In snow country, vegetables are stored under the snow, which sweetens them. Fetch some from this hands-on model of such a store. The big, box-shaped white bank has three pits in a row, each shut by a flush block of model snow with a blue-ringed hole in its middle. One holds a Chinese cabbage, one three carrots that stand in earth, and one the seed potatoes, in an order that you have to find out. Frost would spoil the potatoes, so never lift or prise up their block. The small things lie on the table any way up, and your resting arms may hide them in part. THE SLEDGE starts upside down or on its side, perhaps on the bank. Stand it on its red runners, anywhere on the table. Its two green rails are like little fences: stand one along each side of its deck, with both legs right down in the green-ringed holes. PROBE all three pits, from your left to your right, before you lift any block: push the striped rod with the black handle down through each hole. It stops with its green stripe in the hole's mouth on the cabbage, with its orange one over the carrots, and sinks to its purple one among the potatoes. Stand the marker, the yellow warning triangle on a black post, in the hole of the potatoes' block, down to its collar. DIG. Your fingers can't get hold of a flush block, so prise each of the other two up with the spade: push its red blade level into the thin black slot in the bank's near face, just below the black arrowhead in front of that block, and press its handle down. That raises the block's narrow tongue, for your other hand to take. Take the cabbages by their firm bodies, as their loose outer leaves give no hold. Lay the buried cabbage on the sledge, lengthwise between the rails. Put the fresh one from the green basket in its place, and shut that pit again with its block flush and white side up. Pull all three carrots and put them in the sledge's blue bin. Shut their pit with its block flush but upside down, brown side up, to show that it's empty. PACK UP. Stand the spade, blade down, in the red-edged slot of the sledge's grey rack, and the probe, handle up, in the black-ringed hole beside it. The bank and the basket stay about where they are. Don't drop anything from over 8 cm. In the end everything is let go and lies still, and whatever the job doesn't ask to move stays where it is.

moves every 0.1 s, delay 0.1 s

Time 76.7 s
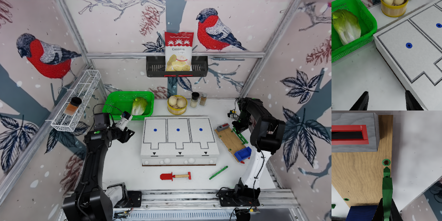C550 R620705370508598483593499536007 L448670353540571558583499444050

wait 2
R500502502
R501505503
R501506503499500500494
R501508503
R501506503
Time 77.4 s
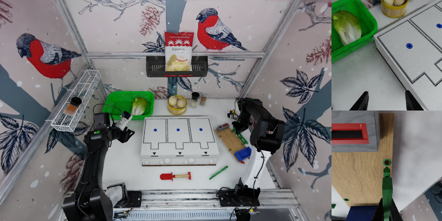C550 R620706370508598481593500536007 L448670353539571559583500444050

R501502504
R501500505
R501499505
R501500505
R501500505
R501499505
R501499504
R501499504
